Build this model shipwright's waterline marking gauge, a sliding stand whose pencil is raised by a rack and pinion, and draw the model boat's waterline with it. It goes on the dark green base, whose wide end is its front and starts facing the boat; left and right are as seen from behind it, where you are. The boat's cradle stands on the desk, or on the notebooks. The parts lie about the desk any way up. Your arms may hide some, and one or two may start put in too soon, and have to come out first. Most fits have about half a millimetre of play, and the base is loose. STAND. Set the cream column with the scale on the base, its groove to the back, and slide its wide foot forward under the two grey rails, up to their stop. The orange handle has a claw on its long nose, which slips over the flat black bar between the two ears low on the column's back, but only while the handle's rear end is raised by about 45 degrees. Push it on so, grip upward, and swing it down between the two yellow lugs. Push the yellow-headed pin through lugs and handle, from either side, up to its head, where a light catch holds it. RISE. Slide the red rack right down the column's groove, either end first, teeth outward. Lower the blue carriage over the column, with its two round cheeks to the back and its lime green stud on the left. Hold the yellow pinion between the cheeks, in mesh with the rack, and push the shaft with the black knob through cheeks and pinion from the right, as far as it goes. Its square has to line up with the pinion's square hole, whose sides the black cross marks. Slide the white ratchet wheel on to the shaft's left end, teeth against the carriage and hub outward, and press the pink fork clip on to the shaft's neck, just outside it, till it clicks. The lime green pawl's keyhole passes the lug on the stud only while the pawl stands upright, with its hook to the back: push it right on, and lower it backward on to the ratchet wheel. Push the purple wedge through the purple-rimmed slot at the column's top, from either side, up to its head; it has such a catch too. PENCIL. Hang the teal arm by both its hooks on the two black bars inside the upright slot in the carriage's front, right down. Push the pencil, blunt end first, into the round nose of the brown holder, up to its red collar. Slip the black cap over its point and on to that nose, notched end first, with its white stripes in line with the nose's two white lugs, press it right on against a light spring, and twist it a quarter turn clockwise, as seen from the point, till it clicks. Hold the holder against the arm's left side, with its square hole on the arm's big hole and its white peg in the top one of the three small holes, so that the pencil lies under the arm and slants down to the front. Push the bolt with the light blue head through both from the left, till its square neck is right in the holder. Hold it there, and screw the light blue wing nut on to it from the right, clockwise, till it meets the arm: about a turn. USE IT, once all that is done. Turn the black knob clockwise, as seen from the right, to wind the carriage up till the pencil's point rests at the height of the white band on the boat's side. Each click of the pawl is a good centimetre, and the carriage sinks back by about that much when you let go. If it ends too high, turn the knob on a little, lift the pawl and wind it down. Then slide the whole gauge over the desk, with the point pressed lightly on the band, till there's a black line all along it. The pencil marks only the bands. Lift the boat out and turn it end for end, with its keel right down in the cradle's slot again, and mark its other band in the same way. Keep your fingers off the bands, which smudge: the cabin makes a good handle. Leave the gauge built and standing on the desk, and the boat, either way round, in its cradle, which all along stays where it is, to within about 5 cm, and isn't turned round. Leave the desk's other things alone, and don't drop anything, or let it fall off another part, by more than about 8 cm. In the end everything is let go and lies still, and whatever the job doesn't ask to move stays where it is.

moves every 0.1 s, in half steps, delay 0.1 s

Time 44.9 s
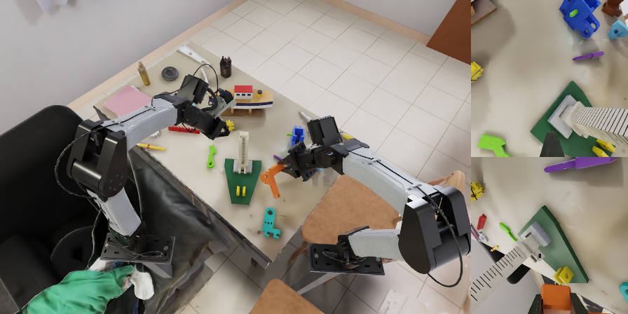C558 R530689355440575527549561438023 L490687380565575514554467423000

R450416509540468520490 L507590436497542481500
R456420508534474517490 L504578440494536485500
R453416502536470517490 L499582433492534485500
R450410499542468520490 L501580436495534481500
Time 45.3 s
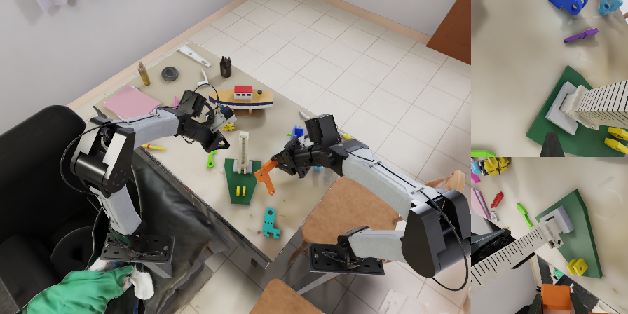C558 R524683355433569528552571452023 L491697375571570507540468414000

R444398496547464523490 L498584439492528485500
R445394490547462523490 L498584443488522488500
R446396484547462523490 L500566454487516492500
R448392481549462523490 L500554460487512494500
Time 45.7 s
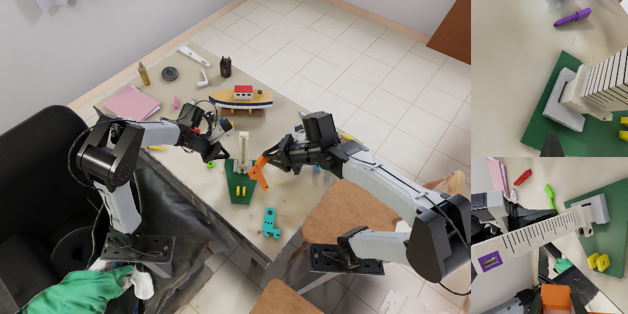C558 R516674354423557528551582475023 L490707372575566502530468410000

R451392475549462523490 L501544464487508494500
R453390471549462523490 L499542464486506496500
R456396470549462523490 L495544461482506500500
R460400468552462521490 L491544460482504501500
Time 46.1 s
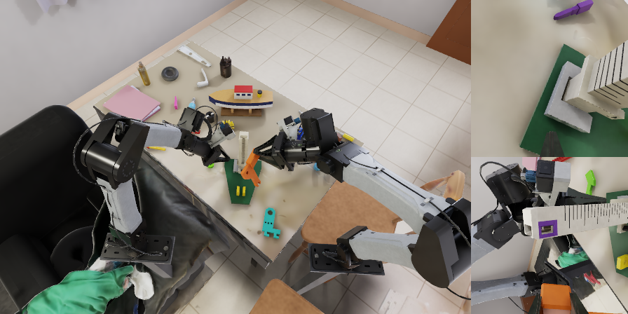C558 R509664351413544524545589500023 L490709371575566501529469409000

R465426475552462519490 L489546460481504503500
R468446481552462515490 L486548458479502505500
R476480487551462511490 L487544460481502505500
R479514491548462505490 L489538462483502504500
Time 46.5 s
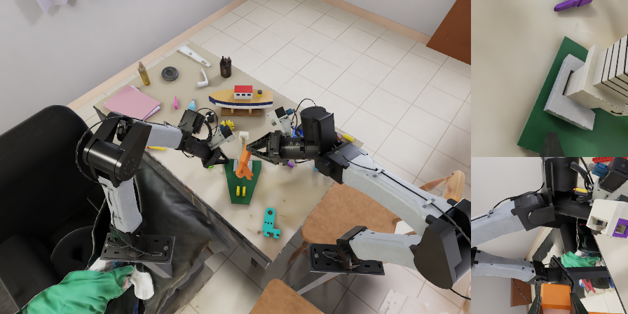C558 R504656349407531519536589529023 L490712370574567500529467410000

R485538490546462502490 L491534464483502504500
R489544490546462502490 L491532464484504502500
R492540487548462507490 L493532465484504502500
R496538485550462507490 L492530467484504502500
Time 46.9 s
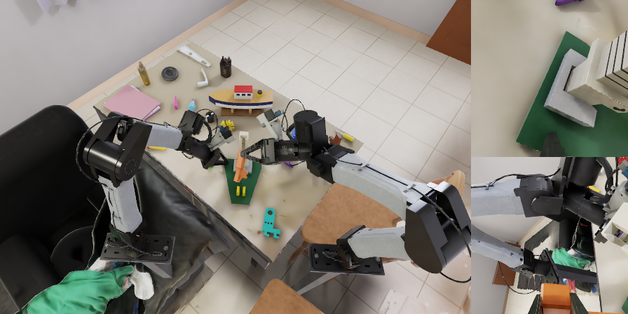C558 R500664348404528508528580553023 L489713370574568499530467411000

R500540484547464509490 L494524469486504500500
R502538484549464511490 L494524473488502500500
R506536489543470510490 L495524477490502503500
R507532491537474509490 L495524479491500505500
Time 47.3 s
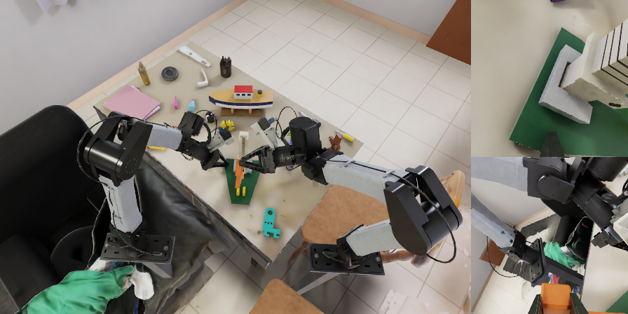C558 R499673346403524498515568572023 L489713368575566497528464411000

R509522495529480508490 L492524483493500505500
R508514501521484507490 L492522485495500507500
R507508507515490506490 L494520487495500507500
R507506509511492506490 L493520489495500507500
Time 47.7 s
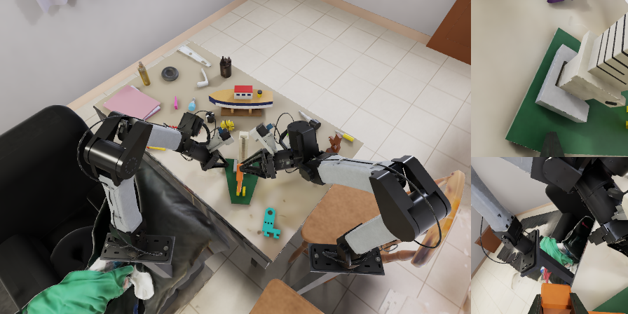C558 R499677346403523493509560579023 L489713368576564496527463411000

R507504511509494505490 L493520489495500507500
R508504513509494505490 L493522491495498507500
R508502515509496505490 L493522491497498508500
R506498513507496505490 L493522491495498507500
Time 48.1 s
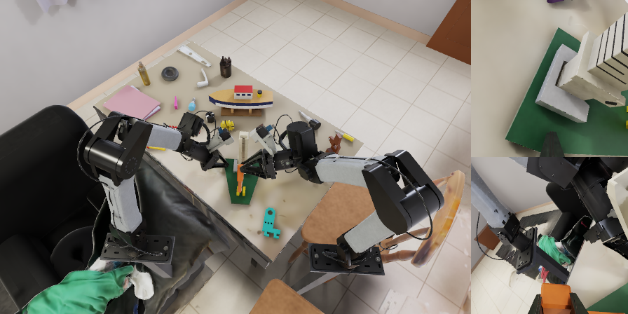C558 R500680347403523492507559580023 L489713368576564496527463411000

R505492509507496505490 L493522489495498509500
R503488506507496505490 L493522489495498507500
R503486506507496505490 L493520491495498507500
R505486507505498505490 L493520489495498507500
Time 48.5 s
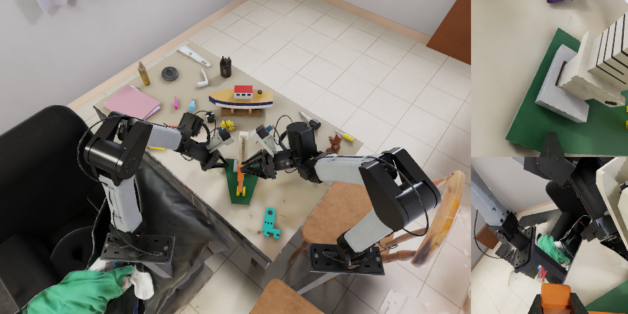C558 R500681347403523492507559581023 L489713368576564496527463411000

R505486507505498505490 L493522489495498507500
R503486506505498505490 L493522489495498509500
R499488504503498505490 L493522489495498509500
R499490504 L493522489495498507500
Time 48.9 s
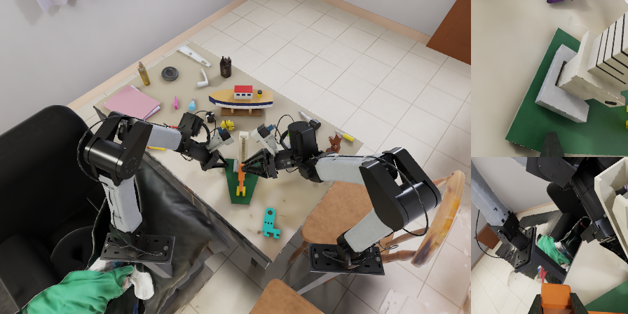C558 R501680348403521491505557582023 L489713368577564496527463411000

R499494504 L493520489495498507500
R499496504 L493520489495498507500
R497496504 L493520489495498507500
R497498504 L493520489495498507500
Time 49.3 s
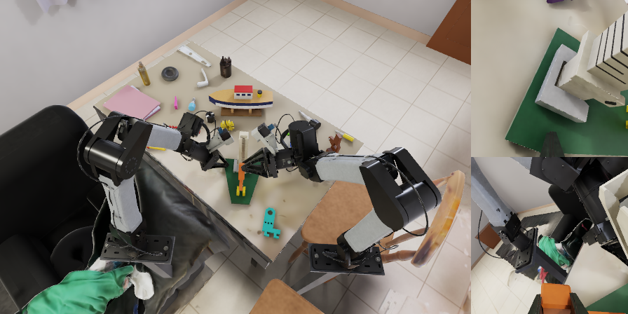C558 R501679348403520491504557582023 L489713368577564496527463411000

L493520489495500507500
L493520491495498507500
L493520491497498508500
L493522491497498510500
R501504504 L493522491495498509500
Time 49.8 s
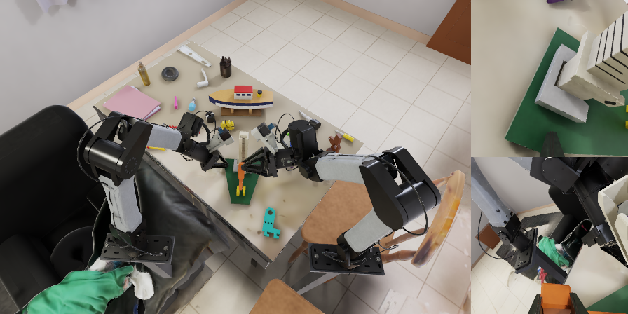C558 R500679348402520491504557582023 L489713368577564496527463411000

R503508508 L493520491495498507500
R504512513498502498490 L493520491495498507500
R503508508 L493520491495498507500
L493520491495498509500
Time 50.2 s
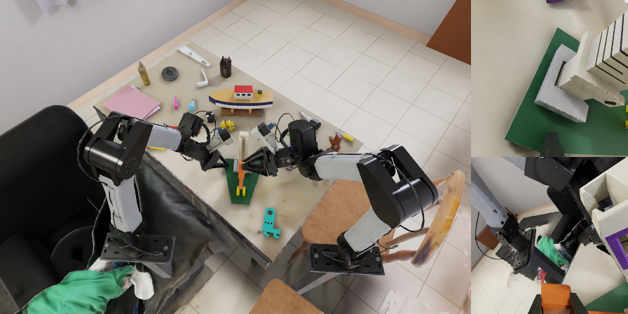C558 R501680350403521492506558581023 L489713368577564496527463411000

L493520491495498509500
L493520491495498507500
L493520491495498507500
L493520491495498507500
L493520491495498509500
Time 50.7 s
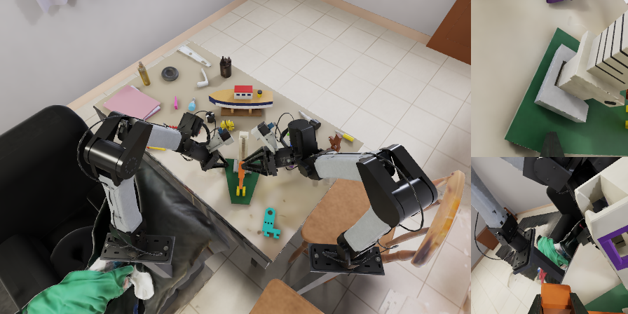C558 R501680350403521492506558581023 L489713368577564496527463411000

L493520491495498509500
L493520491495498507500
L493520491495498507500
L493520491495498507500
